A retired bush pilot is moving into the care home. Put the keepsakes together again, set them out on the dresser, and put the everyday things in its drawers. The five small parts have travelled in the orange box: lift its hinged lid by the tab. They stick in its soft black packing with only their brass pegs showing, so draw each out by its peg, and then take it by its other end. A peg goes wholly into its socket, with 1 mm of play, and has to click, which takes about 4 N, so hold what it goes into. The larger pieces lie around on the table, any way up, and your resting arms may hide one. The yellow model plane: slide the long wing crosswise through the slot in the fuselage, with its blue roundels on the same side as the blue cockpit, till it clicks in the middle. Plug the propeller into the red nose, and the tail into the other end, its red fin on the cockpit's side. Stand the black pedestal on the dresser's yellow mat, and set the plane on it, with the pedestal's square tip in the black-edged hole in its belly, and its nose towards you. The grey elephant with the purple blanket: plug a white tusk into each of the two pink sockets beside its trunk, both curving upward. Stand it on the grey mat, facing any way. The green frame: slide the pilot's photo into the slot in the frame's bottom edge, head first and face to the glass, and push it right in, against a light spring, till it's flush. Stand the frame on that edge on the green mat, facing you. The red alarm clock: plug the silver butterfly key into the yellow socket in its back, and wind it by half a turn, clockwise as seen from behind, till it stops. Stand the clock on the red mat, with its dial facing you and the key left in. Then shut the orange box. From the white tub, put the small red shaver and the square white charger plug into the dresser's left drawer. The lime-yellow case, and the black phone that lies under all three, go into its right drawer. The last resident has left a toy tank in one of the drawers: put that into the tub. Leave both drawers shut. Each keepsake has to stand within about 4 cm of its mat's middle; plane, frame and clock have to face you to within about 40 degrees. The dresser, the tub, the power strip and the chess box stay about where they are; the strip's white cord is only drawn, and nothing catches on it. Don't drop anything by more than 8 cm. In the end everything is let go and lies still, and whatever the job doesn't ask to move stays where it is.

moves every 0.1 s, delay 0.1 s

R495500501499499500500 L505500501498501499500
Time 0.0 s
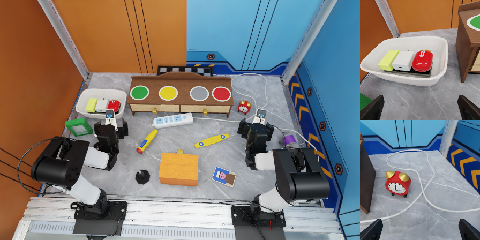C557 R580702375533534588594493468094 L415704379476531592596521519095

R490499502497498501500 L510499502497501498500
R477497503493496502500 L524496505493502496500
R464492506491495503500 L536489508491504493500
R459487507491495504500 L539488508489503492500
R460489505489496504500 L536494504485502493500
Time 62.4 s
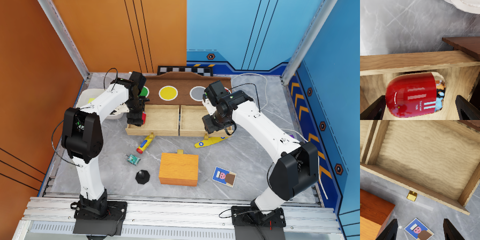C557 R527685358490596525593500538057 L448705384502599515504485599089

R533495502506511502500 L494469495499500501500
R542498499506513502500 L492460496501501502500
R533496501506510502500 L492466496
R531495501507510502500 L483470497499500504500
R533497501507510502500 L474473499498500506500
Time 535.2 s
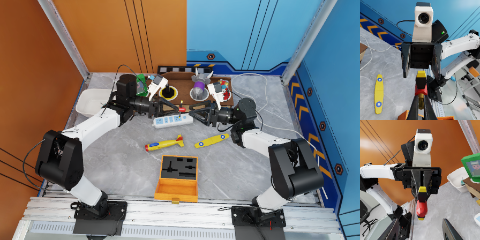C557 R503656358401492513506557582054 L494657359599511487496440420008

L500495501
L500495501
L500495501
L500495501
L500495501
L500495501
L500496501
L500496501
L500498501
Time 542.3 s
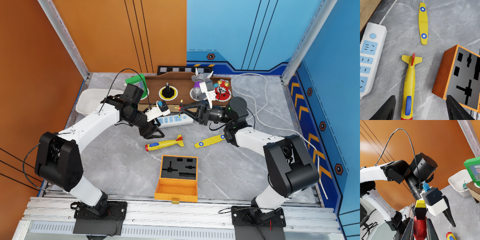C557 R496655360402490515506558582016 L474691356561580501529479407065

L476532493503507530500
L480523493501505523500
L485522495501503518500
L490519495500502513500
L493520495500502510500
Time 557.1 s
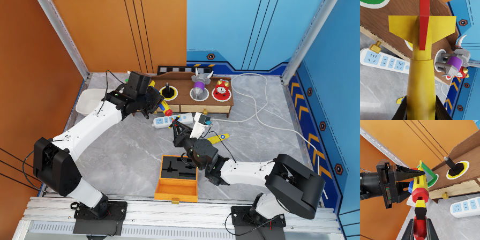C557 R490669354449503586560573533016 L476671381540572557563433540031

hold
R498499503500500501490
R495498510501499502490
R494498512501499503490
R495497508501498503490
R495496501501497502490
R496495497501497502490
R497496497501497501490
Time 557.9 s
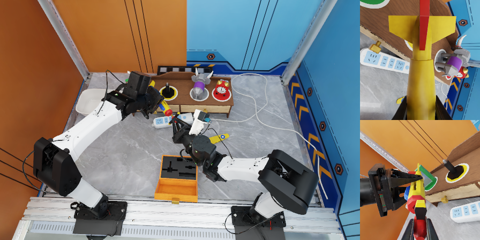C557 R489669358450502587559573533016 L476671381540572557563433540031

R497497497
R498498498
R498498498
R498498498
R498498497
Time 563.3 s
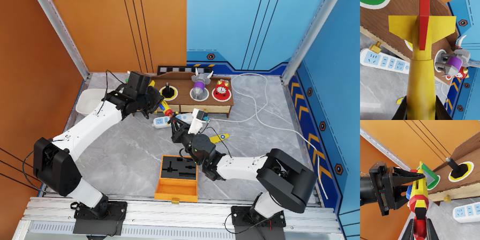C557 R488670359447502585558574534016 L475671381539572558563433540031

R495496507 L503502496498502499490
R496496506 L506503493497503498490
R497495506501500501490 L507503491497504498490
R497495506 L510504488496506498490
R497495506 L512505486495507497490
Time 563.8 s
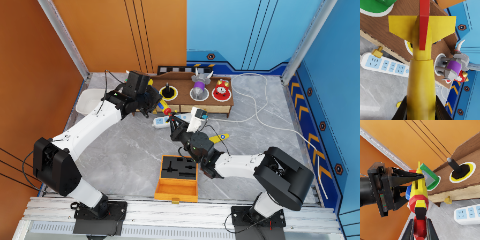C557 R486670361447502585558574535016 L474671383537571560562433541031

R497495507 L514506484494508497490
R498495507501501502490 L517507481493508496490
R498495507 L518507479493509496490
R498495507 L520508478492510496490
R498494507 L521508477492510495490
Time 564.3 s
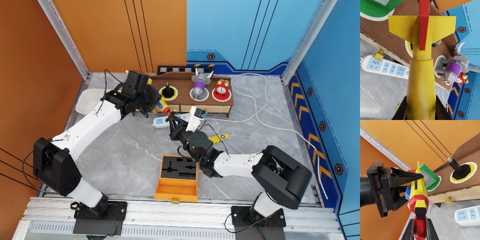C557 R486670361447502585558574535016 L473671383536571561563433541031

R499494507 L521508477491511495490
R499494506 L521508476491511495490
R499494506 L522509476491511495490
R499494506 L522509476491511495490
R499494506 L522509476491511495490
R499495505 L522509476491511495490
R499495505 L522509475491511495490
R499495505 L522509475491511495490
R499494505 L522509475491511495490
R500495504 L521509476491510495490
R501495503 L520508477491510495490
R503497499 L518508480492509496490
R504497496500501501490 L516507482493508496490
R506498493 L515506484494507496490
R507499491 L513506485494507496490
R508500489500500500490 L511505487495506497490
R509499489 L507504491496504498490
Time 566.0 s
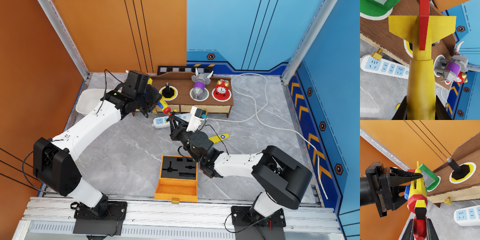C557 R487670361447502585558574534016 L474671383537570560562433540031

R508497489 L504504493497502499490
R506495491 L502503495
R505495493 L501504495
R504495494 L502503495
R504495494 L501503495
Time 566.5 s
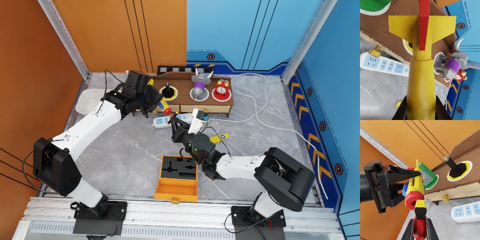C557 R488671360447503585559573534016 L475671383539571559562433540031

R504495494 L501503495
R504495494 L502504495
R504495494 L501503495
R504494495 L501503495
R503494495 L502503495
R503494496 L501503495
R502496497 L501503495
R502496497 L502504495
R502496497 L501503495
R502496497 L501503495
R502496497 L502504495
R502496497 L502503495
R502497497 L501503495
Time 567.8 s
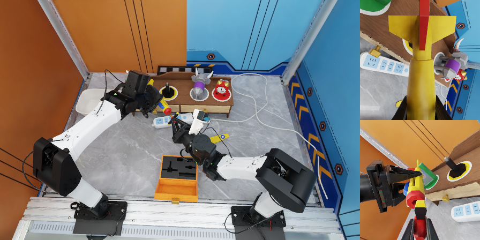C557 R488670359447502585558574534016 L475671383539571559562433540031

R501498498 L501504495
L502503495
L502504495
L501503495
L501504495
L502503495
L501503495
L502503495
L502503495
L501504495
L502503495
L502503495
L502504495
L502504495
L502503495
L502503495
L502503495
L502504495
L502503495
L501503496
L501503496
L502503496
L501503496
L501503496
L501503496
L501503496
L501503496
L501503496
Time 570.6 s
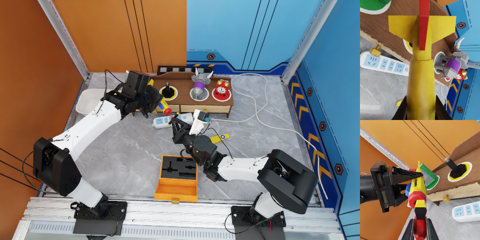C557 R489670358448501585558574534016 L475671382539571559562433540031

L501502497
L501502498
L500501498
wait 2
R498499501
R495497502
R493496502
R494496502
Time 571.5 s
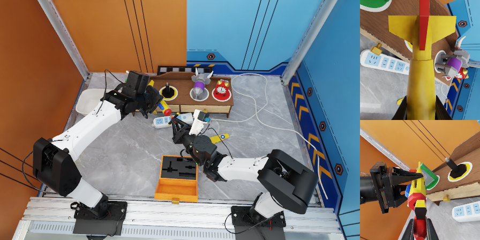C557 R489670358448501585558574535016 L475671382540572558563433540031

R494496503
R496497504
R496498504
R496498503
R496498503
R496498504
R496498503
R496498503
R496498503
R496498503
R496498503
R496499503
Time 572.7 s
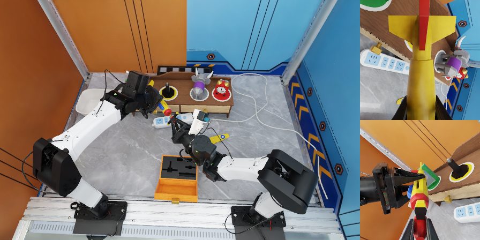C557 R488668358448500585557574535016 L475671382540572558562433540031

R497502502
R498505501
R499506501
R499505501
R499505501
R499505501
R499505501
R499504501
R499504501
R499504501
R499504501
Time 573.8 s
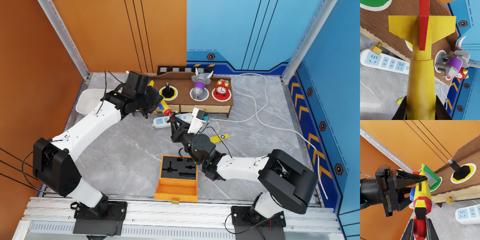C557 R487668358448500585557574535016 L475671381540572557562433540031

R499504501
R499504501
R499504501
R499504501
R499503501
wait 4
R499500500500499500490
R498501501
R497501502
R496501504 L501500500
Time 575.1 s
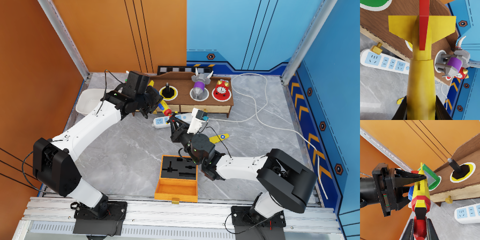C557 R487669359448501585558574534016 L475671381540572557562433540031

R495500505
R495499505 L502501499
R496499505 L503500498500501499490
R497499504 L505500497499502499490
R497498505 L507500495499503498490
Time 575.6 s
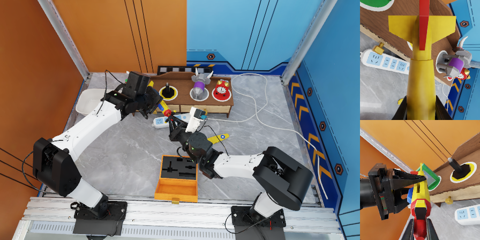C557 R486669360448502585558574534016 L474672381539572557563434541031

R497497506 L509500493498504498490
R497497505 L511501492498505498490
R498497505 L512501490497505497490
R498497505 L511502490497505497490
R497497505 L512502489496506497490
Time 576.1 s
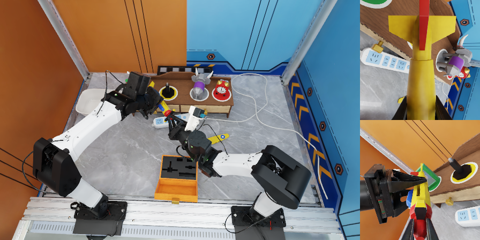C557 R485669362448502585558574534016 L475672381539572557563434541031

R497497506 L513503488496506497490
R498497505 L514503487496506497490
R498497505 L514503487496507497490
R499497505 L515503486496507497490
R499497504 L515503486496507497490
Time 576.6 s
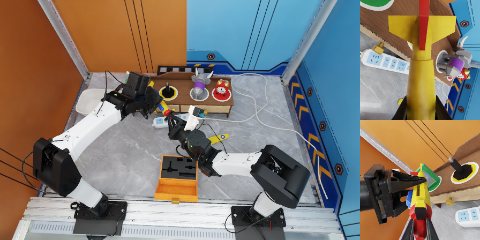C557 R485669362447502585558574534016 L474672381539572557563434541031

R499496504 L515503486495507497490
R499497504 L515503486495507497490
R499497504 L515503486495507497490
R499496504 L515503486495507497490
R499497504 L515503486495507497490
R499497504 L515503486495507497490
R499497503 L514503487496507497490
R499498503 L513502488496506497490
R500499501500500500524 L509502491497504498490
R500500500500500500524 L505502494498503498490
R501500499500500500520 L502501497499501499490
R502501497 L495499503501498500490
R509501487 L494497505
R516502478 L495497504
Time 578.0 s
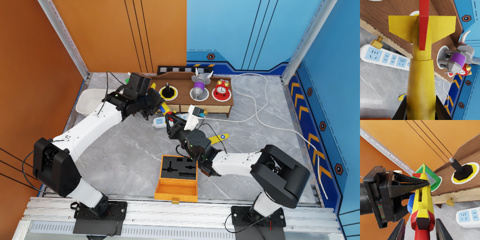C557 R484669362447502585558574534038 L476673379541573555563434541031

R520502473503500495516 L496497503
R518498472505500492516 L496497503
R512498478510499486509 L497497504
R508502483512499480500 L497497504
R506506486514499476500 L497497504
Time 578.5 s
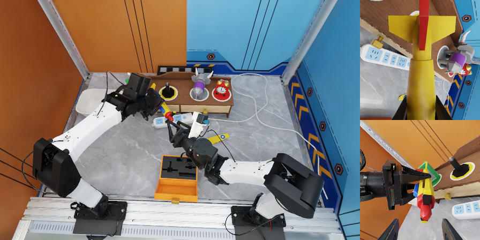C557 R488668354446501584562568539054 L476673379541573555563434541031

R504507486515498473500 L497497504
R504506486516498473500 L497497504
R504505486516497473500 L497497504
R504505486516497473500 L497497504
R505506485516497473500 L497497504
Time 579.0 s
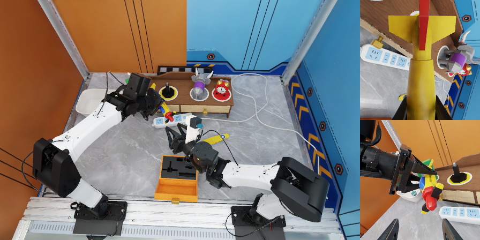C557 R487668349444504582576540551054 L476673379541573555563434541031

R505506485517497473500 L498499500501502503490
R505507485517497473500 L499500496500505505490
R505507486517497473500 L500502489498512510490
R505507486517496473500 L501505482496517514490
R506507486518496474500 L503505478495521517490
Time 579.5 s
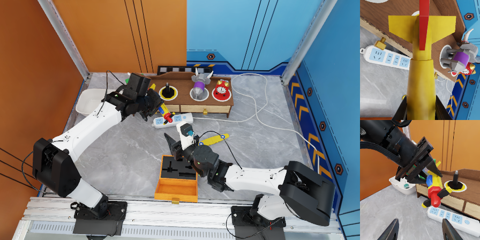C557 R486668345441506580580506559054 L475674378539575553568437538031

R506507486518496474500 L505508476494524518490
R505507486518496474500 L506513474492525519490
R505506486518496474500 L506519473490526519490
R506506486518496475500 L505522473489526520490
R506507487519496475500 L504522472489527520490
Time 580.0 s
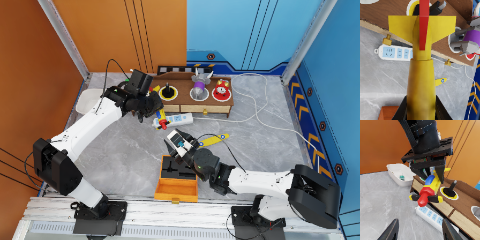C557 R486669340438509578573470562054 L474673372535583543586453521031

R507507487519495475500 L504520471489527519490
R507508487519495475500 L503519471489527519490
R507507487519495476500 L501519471488527519490
R506507486519495476500 L500519472488527520490
R506508487519495476500 L499518474489524518490
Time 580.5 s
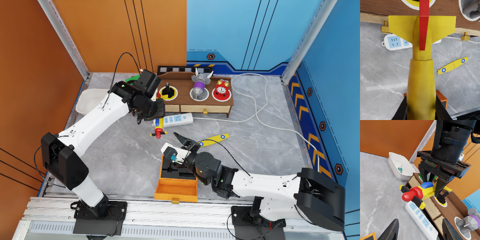C557 R486669336435511575555439556054 L476676364528592528596472497031

R507507487519495476500 L498516476489522517490
R508507488519495476500 L496514481491516513490
R508507488519494476500 L496512486493510510490
R508508488519494476500 L496511489494506507490
R507510488520494476500 L498510491494505506490
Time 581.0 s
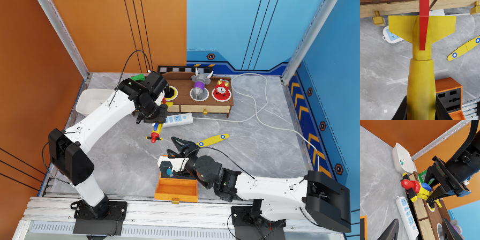C557 R486669331433513573531416544054 L475678360521596519597483480031

R507510487520494477500 L499510491494504505490
R507510488520494477500 L499509492494503505490
R507509489520494478500 L499509492494503504490
R506507491519494479500 L500509493495503504490
R499509499515495483500 L500509493495503504490
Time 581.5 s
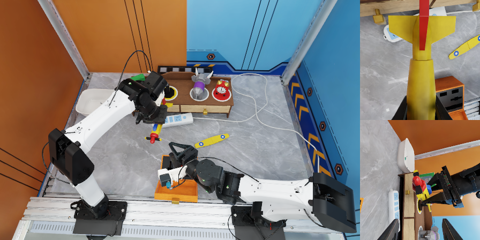C557 R486670327430515570506404527054 L475678359520596518596484479031

R493510506511497487500 L500509493495503504490
R490509509507498492500 L500509493495503504490
R488503510505498497500 L500509493495503504490
R489492510504498502500 L500509493495502504490
R489488509503498504500 L500508494495502504490
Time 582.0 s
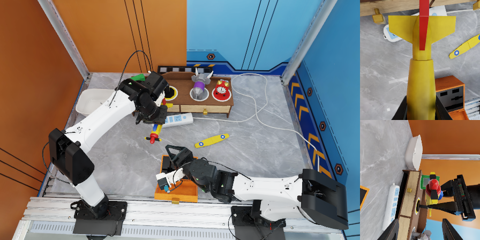C557 R483676329431522569485402516054 L475679359519597517596485478031

R490488507502499505500 L499505496496501503490
R491490506502499504500 L499502497498501502490
R492492506502499504500 L499502498
R495492505502499504500 L499502498
R495492505501499504500 L499502498
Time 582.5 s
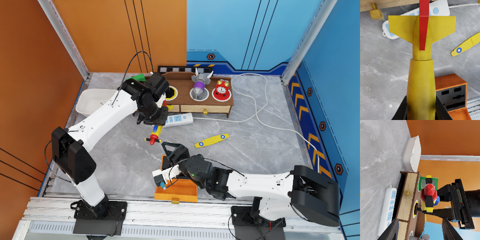C557 R480676331431521569485402515054 L475680358518597515596486477031

R495491505501499504500 L499502498
R495491504501499504500 L499502498
R497492503501499504500 L499502497
R498492502501499503500 L500502498
R499492502501500503500 L500502498
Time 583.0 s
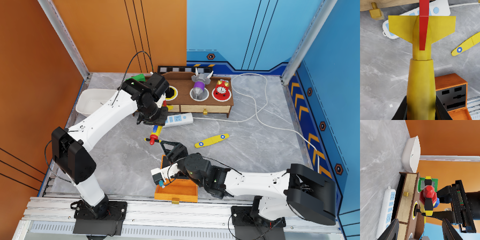C557 R479676332430521569486402515054 L475680358517597515596486477031

R499493502501500503500 L500502499
R500494501501500503500
R500494501501499503500
R499494501501499503500
R499494501501499503500
R500494501
R500494501
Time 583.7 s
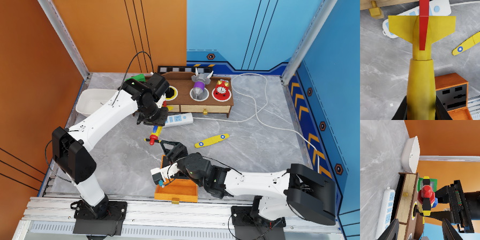C557 R479675333430520569486402515054 L475681358517598514596487477031

R500494501
R500495501
R500494501
R500494502
R500494501
R500495502
R500495501
R500495501
R500494501
R500495501
R500495501
R500495501
R500495501
R500495501
R500496501
R501497501
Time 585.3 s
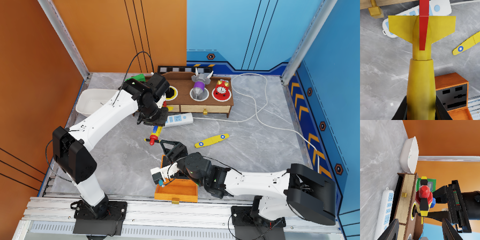C557 R478675333430519569488402514054 L475681358516598514596487477031

hold
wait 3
R499501501
R497501503
R490502508499500501500
R484503513
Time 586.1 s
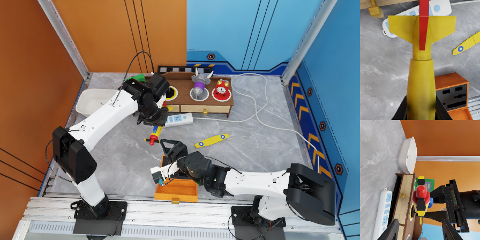C557 R478674333429518568488402514054 L475681358516598514596487477031

R485500511
R485497510500499503500
R486496509500499503500
R485497510
R488497508
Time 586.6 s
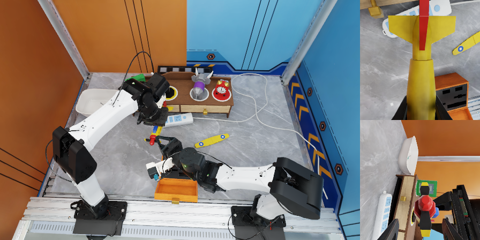C557 R474676338429519568488402515054 L475681358516598514596487477031

R490496506
R491497506
R490499506
R490499507
R491499506
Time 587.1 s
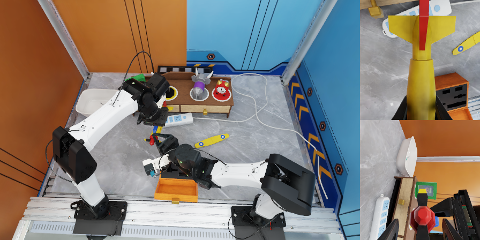C557 R470676341429518568489402515054 L475681358516598514596487477031

R493498504
R494498503
R496498502
R496499502
R497498501
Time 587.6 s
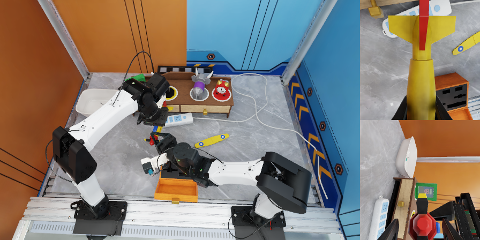C557 R469677342429518568489402515054 L475681358516598514596487477031

R497498501
R497498501
R497498501
R497498501
R497499501
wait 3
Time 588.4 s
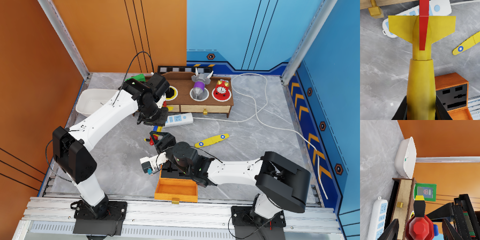C557 R468676343429517568490402515054 L475681358516598514596487477031

hold
R500501500500500500460
R500500500500500500460
R500500500500500500465
R500500500500500500471
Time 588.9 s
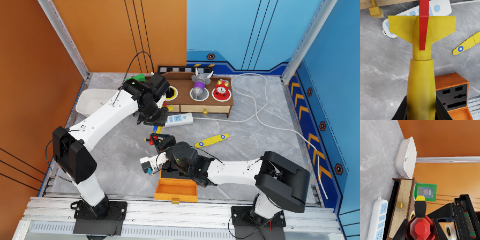C557 R468676343429518568490402515030 L475681358516598514596487477031

R500500500500500500471
R500500500500500500471
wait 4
L500500500500500500520
L500500500500500500520
L500500500500500500518
hold
